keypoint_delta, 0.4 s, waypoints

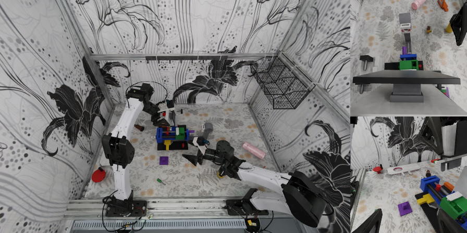R 59 686 358, -93 15 34, 35 3 94, 80. L -45 633 518, 69 72 4, -2 8 -100, 80. Camera 895, 0 77 64, 100 1 0

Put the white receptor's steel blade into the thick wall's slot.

R501504501498502497502497505 L469530510459525532452541452
